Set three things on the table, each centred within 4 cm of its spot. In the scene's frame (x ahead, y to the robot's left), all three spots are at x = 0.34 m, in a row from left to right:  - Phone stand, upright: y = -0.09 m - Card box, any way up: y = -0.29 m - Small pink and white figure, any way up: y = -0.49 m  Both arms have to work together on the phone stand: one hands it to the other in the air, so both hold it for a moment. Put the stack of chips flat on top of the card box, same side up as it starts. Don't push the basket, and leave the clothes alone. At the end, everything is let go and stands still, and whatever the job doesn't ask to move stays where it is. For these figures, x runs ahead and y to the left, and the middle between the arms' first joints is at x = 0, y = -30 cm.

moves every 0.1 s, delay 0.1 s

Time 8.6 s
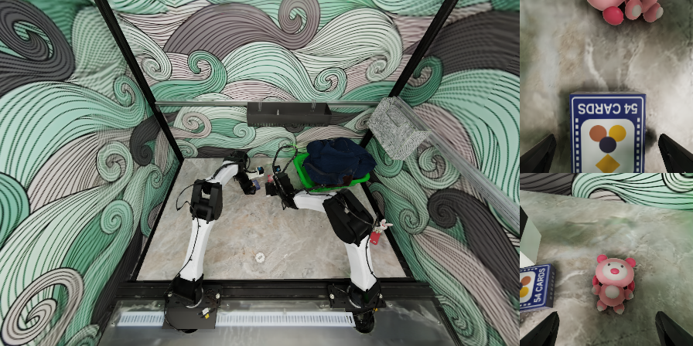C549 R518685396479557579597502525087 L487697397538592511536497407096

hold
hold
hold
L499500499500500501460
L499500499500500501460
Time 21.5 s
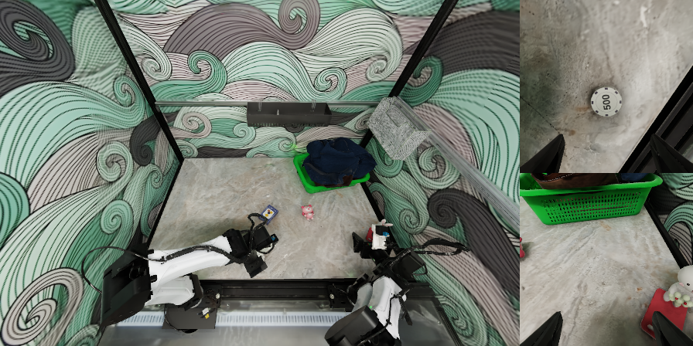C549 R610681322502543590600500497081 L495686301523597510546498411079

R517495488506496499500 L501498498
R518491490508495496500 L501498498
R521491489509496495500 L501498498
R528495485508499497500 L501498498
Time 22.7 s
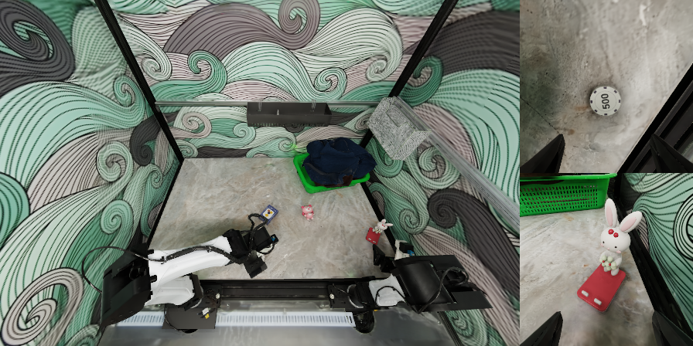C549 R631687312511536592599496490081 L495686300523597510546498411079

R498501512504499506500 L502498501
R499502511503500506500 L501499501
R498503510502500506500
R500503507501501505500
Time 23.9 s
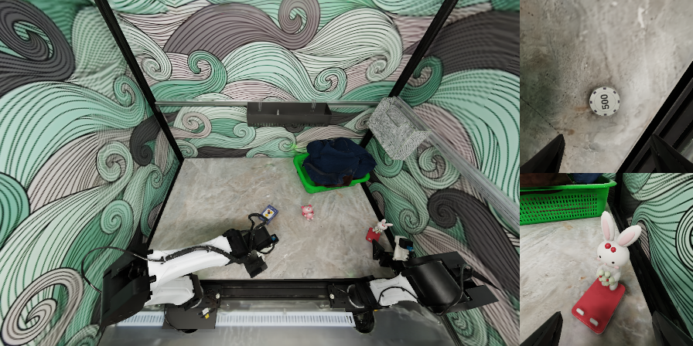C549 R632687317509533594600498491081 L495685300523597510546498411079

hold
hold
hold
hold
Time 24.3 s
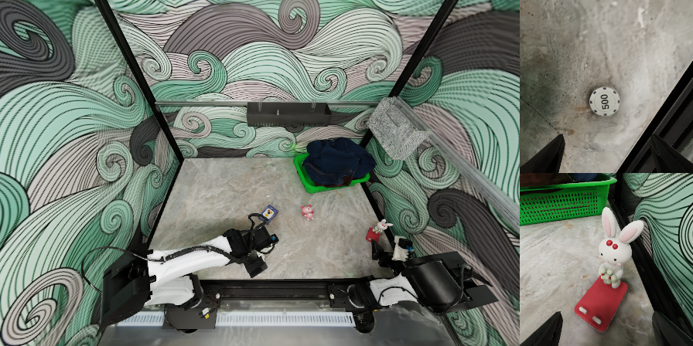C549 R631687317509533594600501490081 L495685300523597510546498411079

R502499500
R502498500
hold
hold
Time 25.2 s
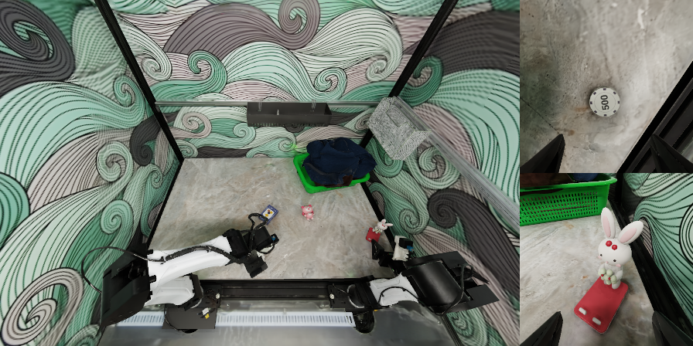C549 R631687317508534594600501491081 L495685300524597510546498411079

R510508528501502499500 L505512504
R511505524501504497500 L505514504
R514499520502506495500 L504521503
R514495516503506494500 L502525503
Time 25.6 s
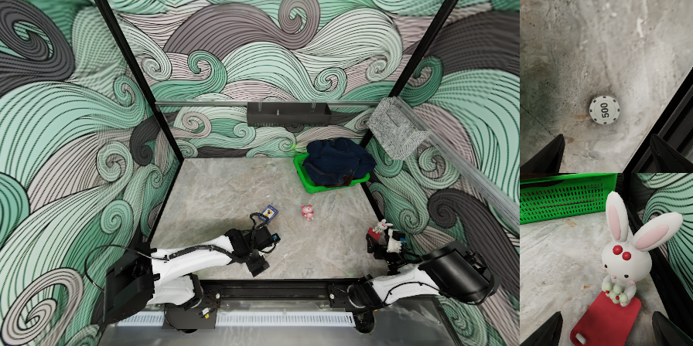C549 R631692325503535594600504495081 L498686301526596511545498411079

R511497514503505496500 L501527503
R509498512502504497500 L500525502
R509496510502504496500 L500521503
R509494509502503496500 L499517502
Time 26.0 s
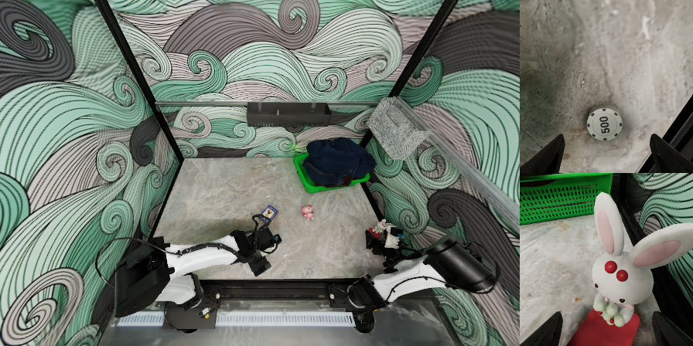C549 R632693330506535594600503493081 L499691302525596510545498411079

R508496507502503497500 L497517501
R507497507502502497500 L496517500
R506498508502502498500 L495519499498500503500
R506498508502502497500 L495519499498500503500
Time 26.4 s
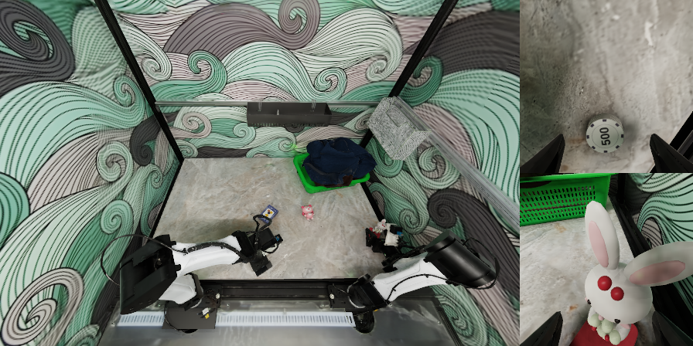C549 R633693332507534594600502492081 L501694303526596511545498411079

R506496506502502497500 L495517499498500503500
R506495503502502497500 L494513499498500503500
R505495502502502497500 L494511499498499503500
R504495502502502497500 L493511498498499503500
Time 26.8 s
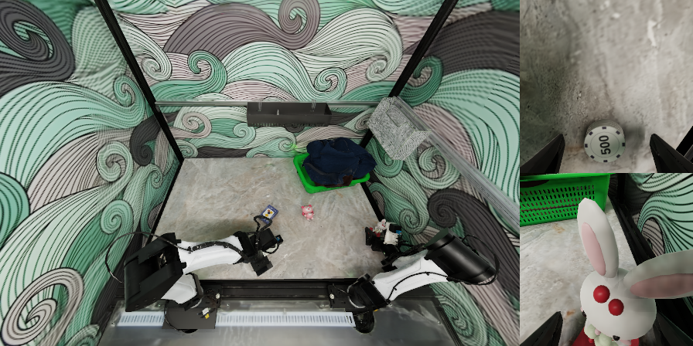C549 R634693333507534594600502492081 L501695304527596511544498410079

R504495502501502497500 L493511498498499503500
R503496501 L492511497498499503500
R502497501 L492509497498499503500
R502497500 L495505498
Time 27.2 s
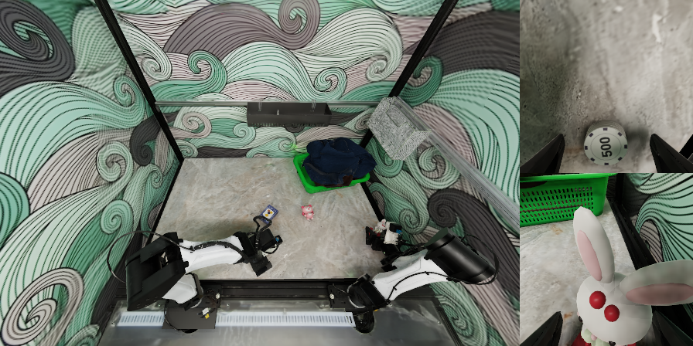C549 R635693334509534594600501491081 L500697303525596510545498411079

R500498500 L498502500
hold
hold
hold
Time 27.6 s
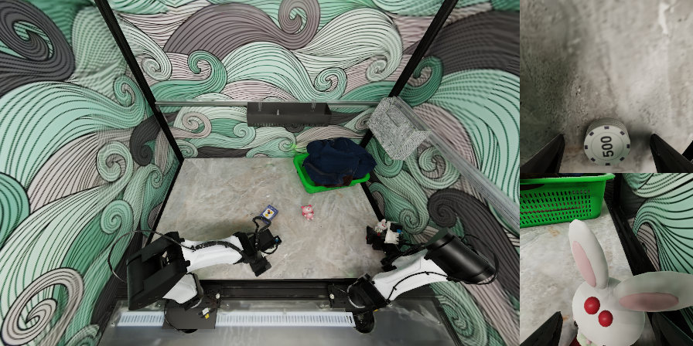C549 R635692334510533594599499490081 L500698303524597510545497411079

hold
hold
hold
R500500500500500500460 L500500500500500500460
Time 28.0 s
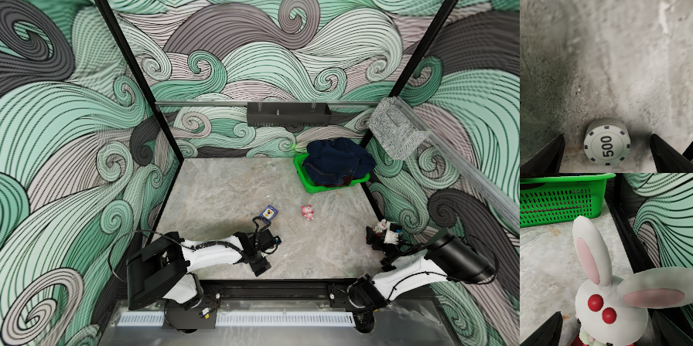C549 R635692334510533594599500490081 L499698303524597510545497411079

R500500500501500500460 L500500500500500500460
R500500500501500500460 L500500500500500500460
R500500500500500500460 L500500500500501500460
R500501500500499501467 L500500500500500500462
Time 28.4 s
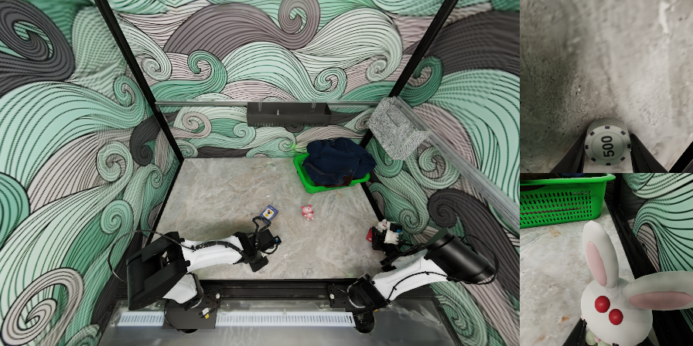C549 R635692334510532594599499490032 L499698303524597509545497411040

R500501500500499501470 L500500500500500500462
R499501500500499501470 L500500500500500500462
R499501500500499501470
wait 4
L500490500
L499480500
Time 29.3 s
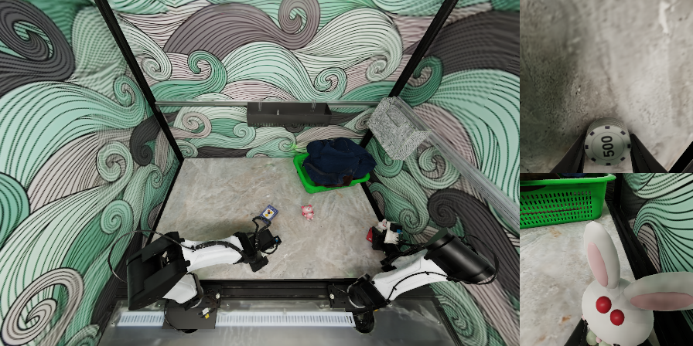C549 R635692334509532594600500490031 L499698303524597509545497411039

L502470516500498500490
L506461533501495500490
L512463546502493498490
L511475545501493500490
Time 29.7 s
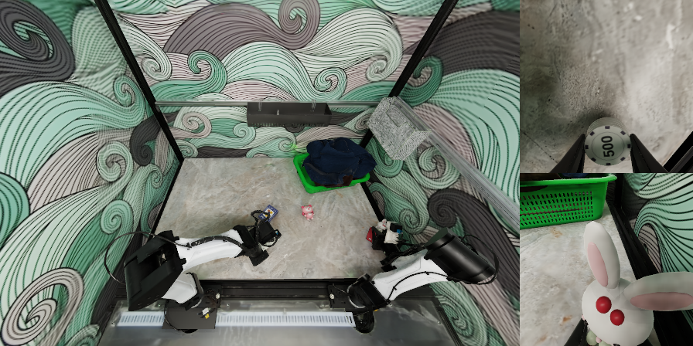C549 R635692334509532594600500491031 L500691310524596511550497413039

L507488539499493502490
L504492527498495503490
L507490530499495501490
L509488534500494500490
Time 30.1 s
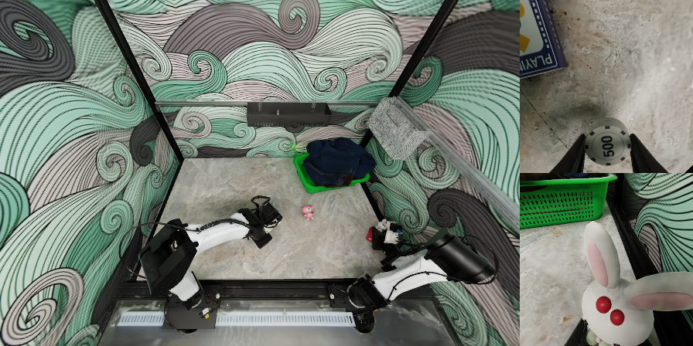C549 R635692334509532594600500491031 L503688322522597512558497418039

L511488542501492500490
L509490534501493500490
L509491534501493500490
L508493536501492500490
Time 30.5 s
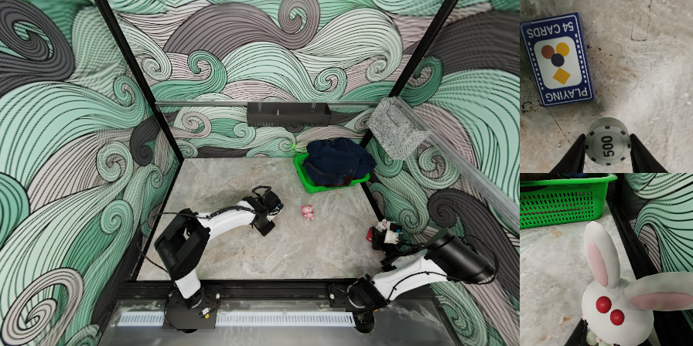C549 R635692334509532594600500491031 L506687334521597514564497423039

L509493541501491500490
L507493534501492500490
L506496527501493500490
L505499521500494501490
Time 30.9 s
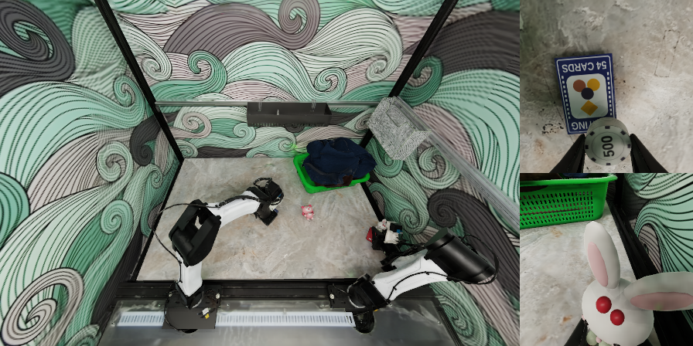C549 R635692334509532594600500491031 L509688345521597516570497428039

L505502520500495501490
L504501518501495501490
L502499516501496500490
L502495512502497500490
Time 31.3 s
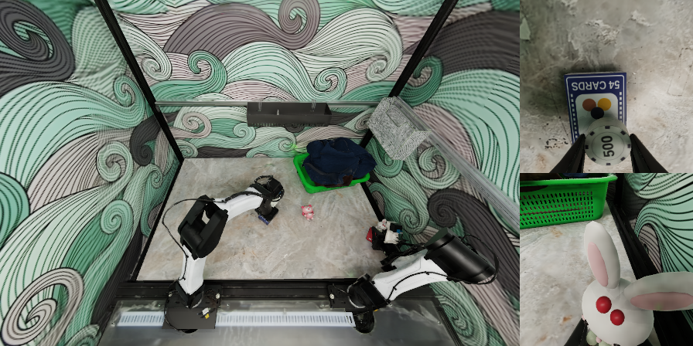C549 R635692334509532594600500491031 L510690350519597515573496431039

L502496510502498500490
L503498507
L503501507
L503502507
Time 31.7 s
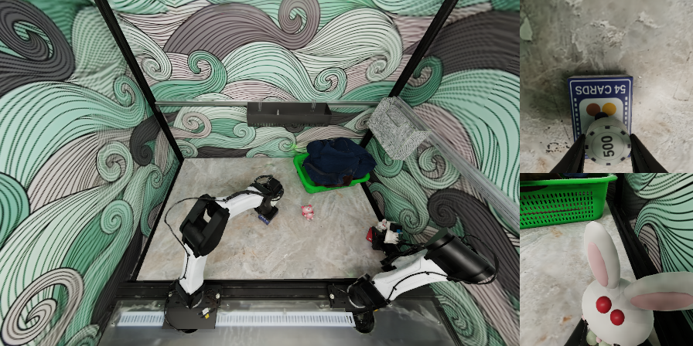C549 R635692334509532594600500491031 L510692351519597514573496432039

L504502508503499499490
L503501507503499499490
L502500506
L501500504
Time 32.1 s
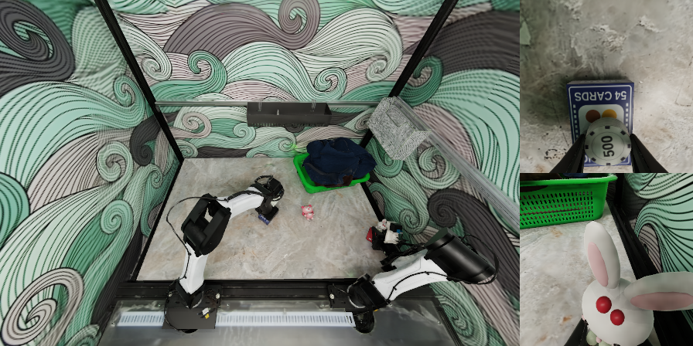C549 R635692334509532594600500491031 L511693352520597515573496432039

L500500503
L499500503
L499500502
L499500502
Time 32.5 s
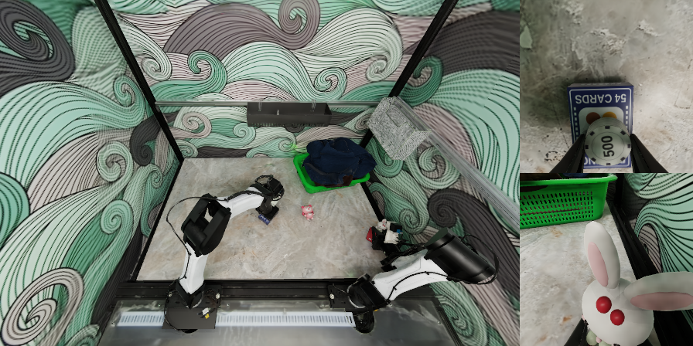C549 R635692334509532594600500491031 L511693353520597516573496432039

hold
hold
hold
hold
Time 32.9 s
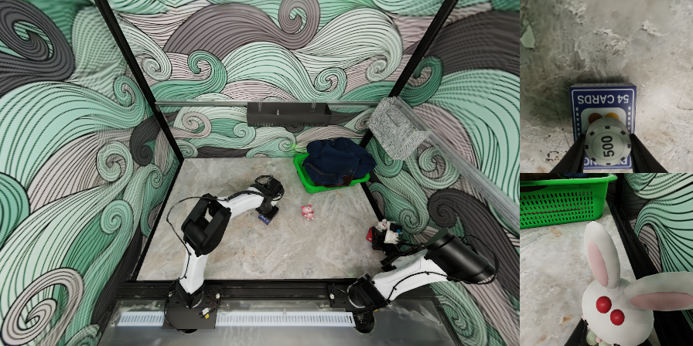C549 R635692334509532594600500491031 L511693353519597517574497433039

hold
L500500500500500500526
L500500500500500500526
L500499500500500500524
hold
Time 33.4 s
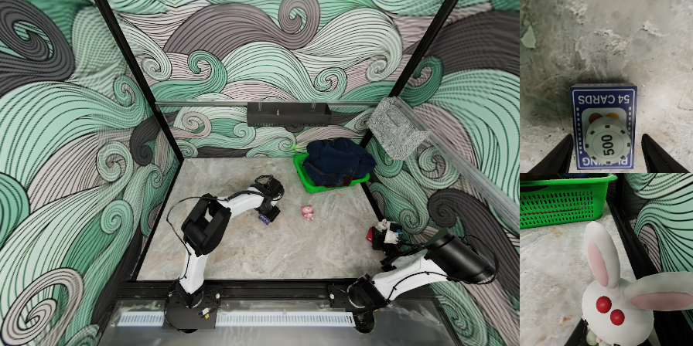C549 R635692334509532594600500491031 L511693353519597517574497433064

hold
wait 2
R500491499 L499490499
R499481499 L499481498
R487466501500496500490 L498471497503504497500
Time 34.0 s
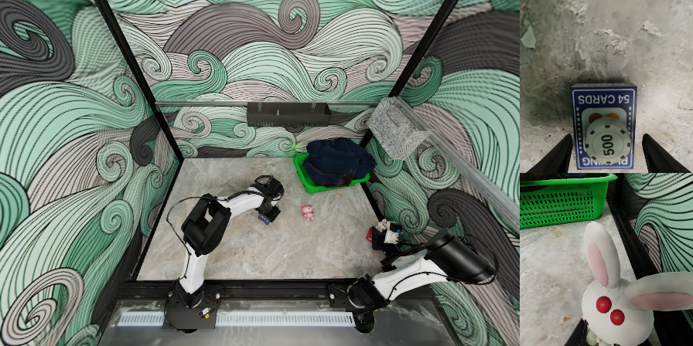C549 R634692334508533594600501491031 L511693353519597517574497433065

R477452504501491498490 L498461498507508494500
R467455506502486497490 L499461498510511491500
R457468507501482499490 L500466498512514489500
R455480507499480501490 L503476499511515488500
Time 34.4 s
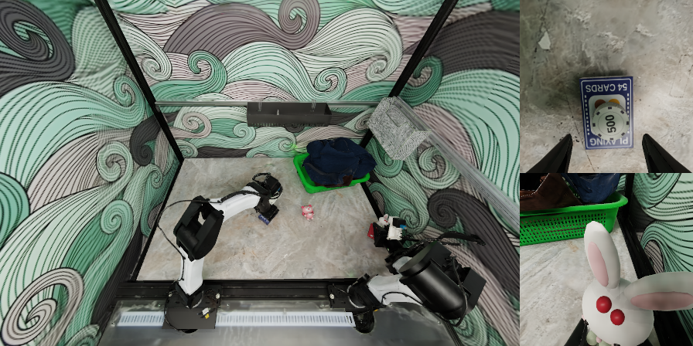C549 R628679334503533595600500497031 L509686352522595520571498430065

R454482507500480500490 L505481500511516487505
R455478509503479497490 L508480501511516486505
R456476510505479495490 L510476502512516484500
R457477510506479495490 L512473503513517483500
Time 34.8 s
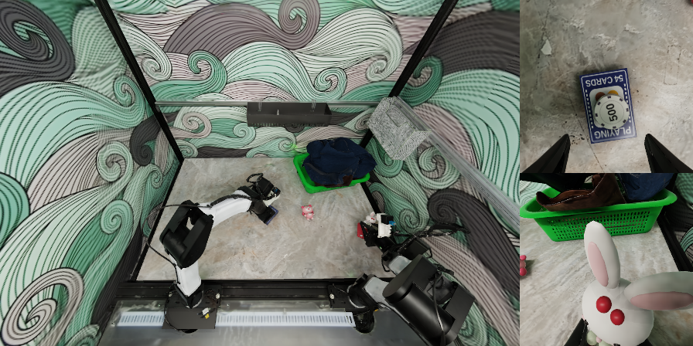C549 R613678335483537592599506516031 L506685351532592523562498422069

R457477510507479494490 L512473503513517483500
R457477511508480494490 L512473502513517483500
R457478511509480494490 L512473501512517482500
R457479511509481495490 L513473501512518482500
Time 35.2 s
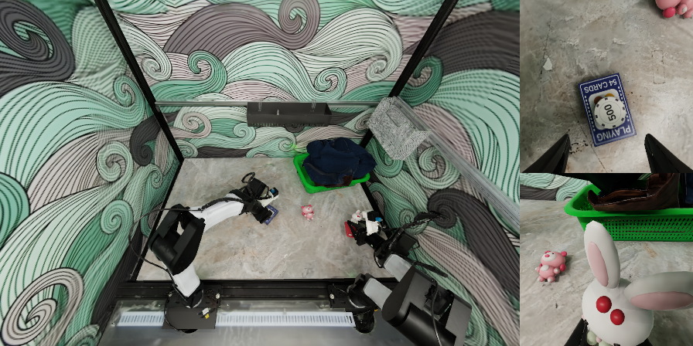C549 R598677336464537586593507536031 L506682351545586525553497415069

R458481510508482496490 L513472501512518482500
R458482511508482496490 L513472500512518481505
R460482512509483496490 L512471498511518481505
R462482514510485496490 L512470498511518481500
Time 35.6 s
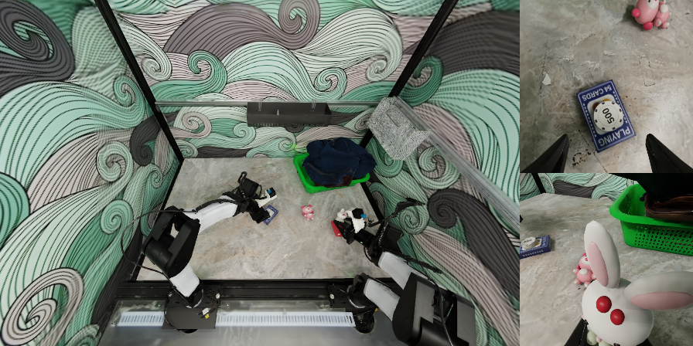C549 R582676337445537575583509556031 L506680351558578523542496409072

R463480516512485496490 L512469497511518480500
R463478518513486496490 L512469496511519480500
R463475520514486496490 L512470495511519480500
R463472523515486496490 L512469495511519480500
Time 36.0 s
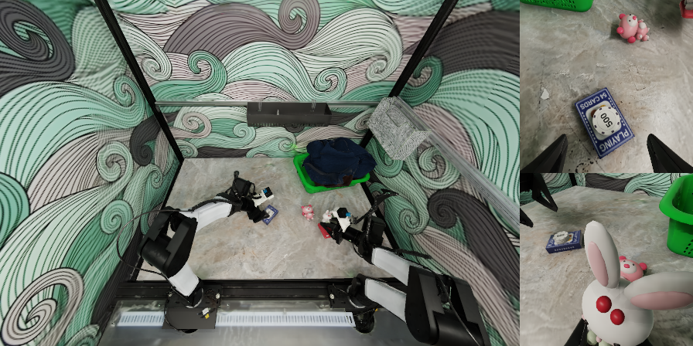C549 R568679336431538561570513570031 L506678352570569519531495405074

R462470526516486497490 L511470494510519480500
R461471526516486498490 L510472493509519480500
R459472524516485499490 L509474492508519480505
R458473523516485500490 L508478490506519480505
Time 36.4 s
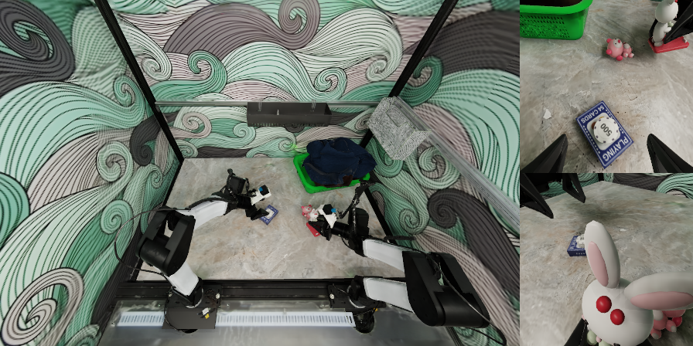C549 R554679338421539547556513582031 L507672352581556514519497402075

R457472523516485501490 L508482490505520481500
R456474523516485502490 L507482490504520481500
R455475522516485503490 L507479490504519480500
R455475521515485504490 L507474492506519480500
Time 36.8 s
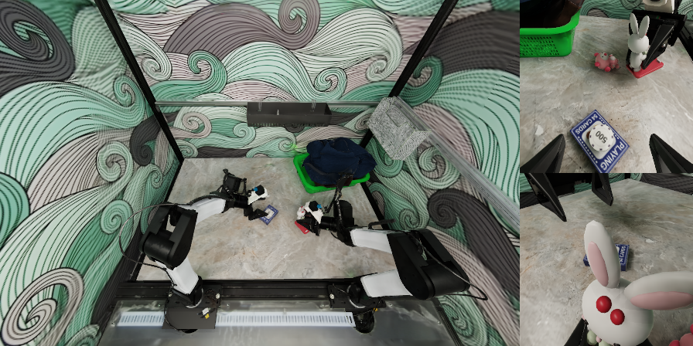C549 R541679340414539533540512591031 L506671351589545503506495400078

R467474518515489504490 L507474494506515483500
R470473516515489505490 L507474495506515484500
R472474514515489505490 L506476493504514484500
R469475513514488505490 L504478494503513485500
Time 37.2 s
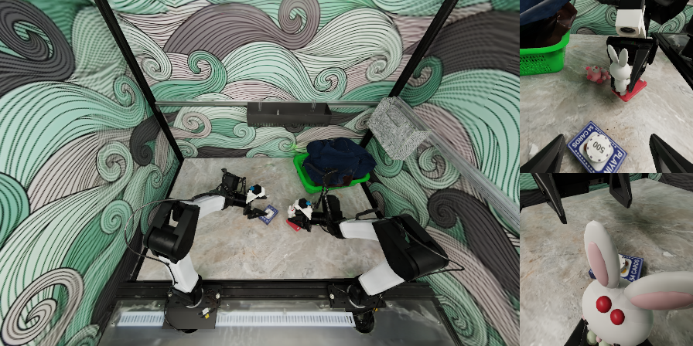C549 R532680343411539524531512594031 L507668350594534495495497400078

R472475511514489505490 L503481492502512486500
R476475510514490505490 L502481492501511488500
R481476508513492505490 L502483493501510489500
R483477508512492505490 L502484494501508491500
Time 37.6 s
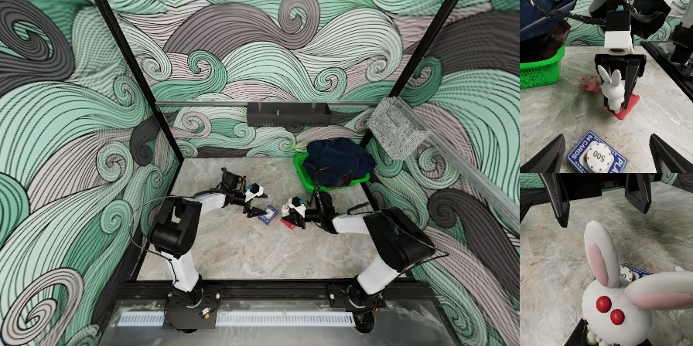C549 R526680345409538518523510597031 L507666350596527489489498401078

R483477507511492505490 L502486494501507492500
R482477508511492505490 L502488493500506494500
R482477507511493505490 L502488494500505494500
R482478506511493505490 L502488495500505494500
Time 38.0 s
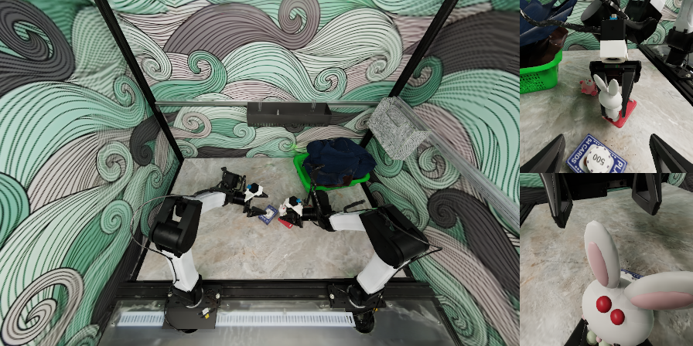C549 R523681345409538515520509598031 L507665350596524486486499401078

R485478506511494505490 L502490495500504495500
R488477507511495505490 L501492497500503496500
R491476507511495506490 L501496497
R491476507511495506490 L500498499
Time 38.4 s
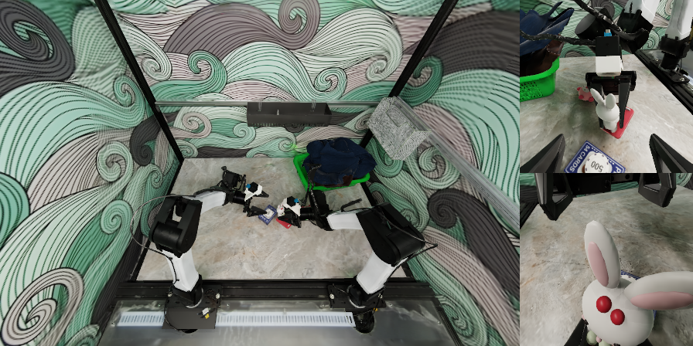C549 R522681345408538513517509598031 L507662349596520483483500402078

R491476507511496506490
R491476508511496505490
R492477507510497505490
R494482505508498504490
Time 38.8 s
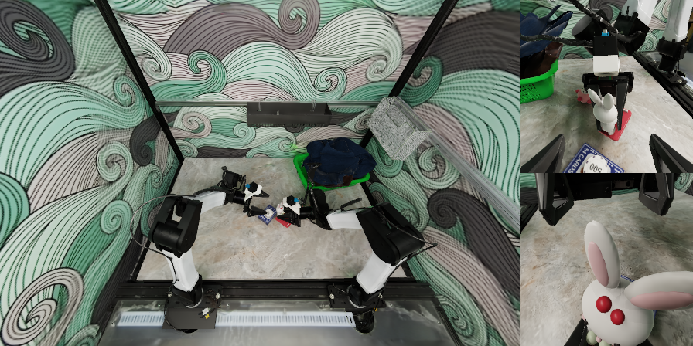C549 R521679346407536512515507599031 L507662348596519482482500402078

R497487502506498503490
R499492501504499502490
R499494501
R500495501
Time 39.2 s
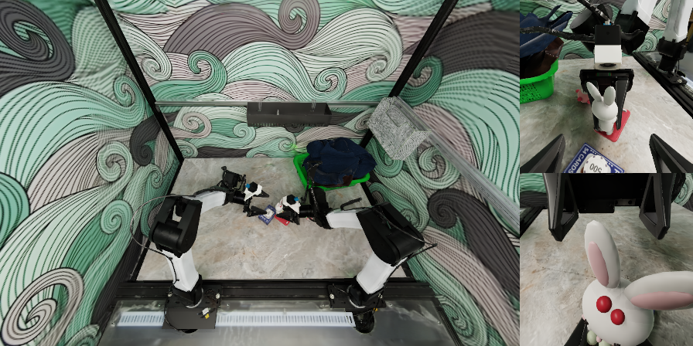C549 R519676347406533512513502599031 L507662348596519482482500402078

R500497501
hold
hold
R501502500
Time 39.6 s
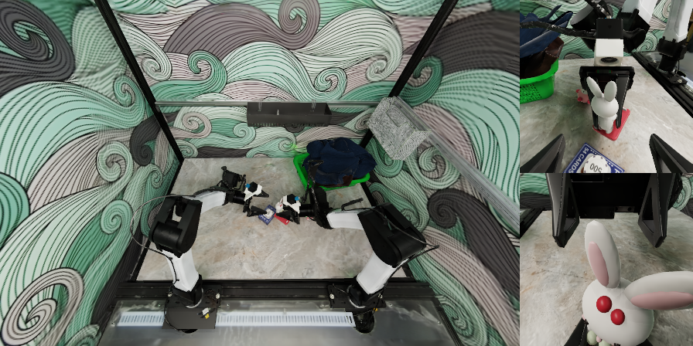C549 R519675347406532512513500599031 L507662348597519482482500402078

R501502500
R501502500
R501502500
R501502500
R501502500
R500502500
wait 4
L508502500
L517502500
L524503500
L528505497
L525506496
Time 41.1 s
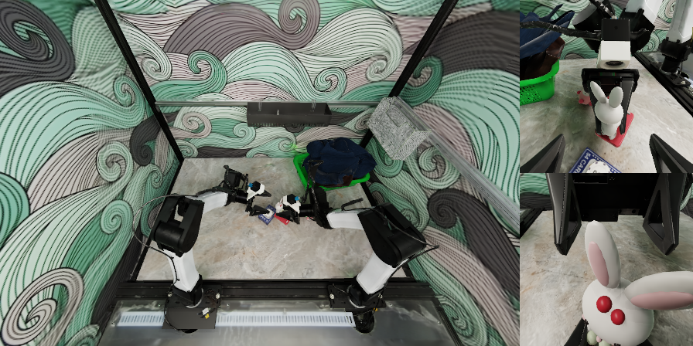C549 R519675347406532512513500599031 L511662349596520482482499402078

L520506497
L516506497
L512505497
L511506496
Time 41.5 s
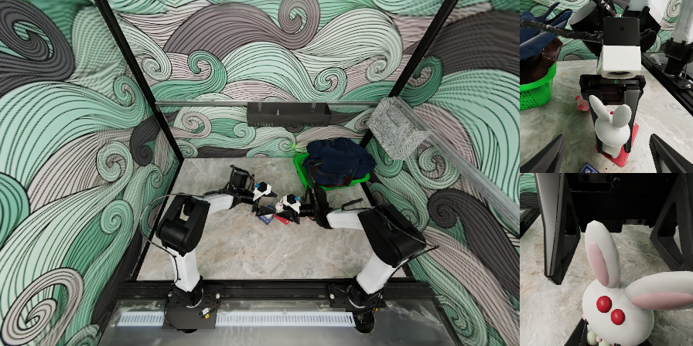C549 R519675347406532512513500599031 L517663349596520482482499402078

L511506495
L511507495
L512507494
L509506494
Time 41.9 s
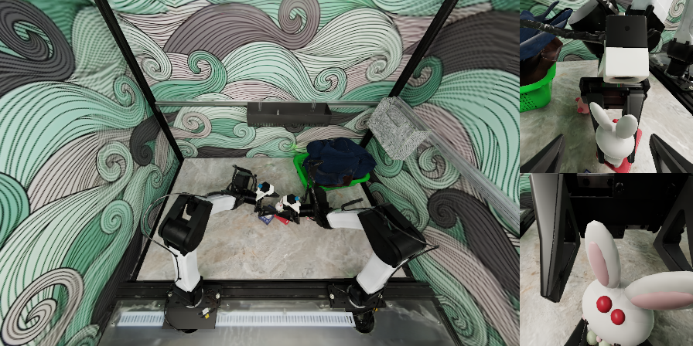C549 R519675347406532512513500599031 L520663349597520483483499402078

L507505495
L504504495
L503504495
L503505494
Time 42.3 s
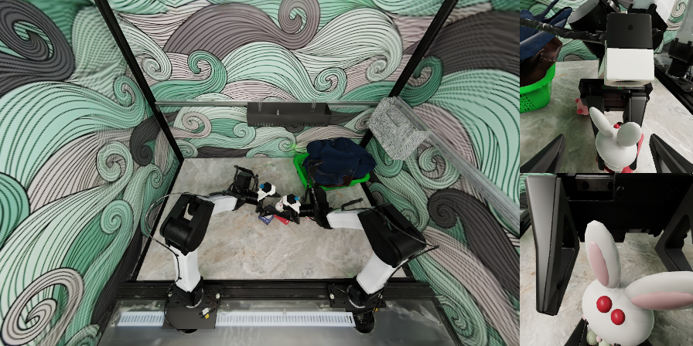C549 R519675347406532512513500599031 L521664349597520483483499401078

L503505494
L503503495
L502501498
hold
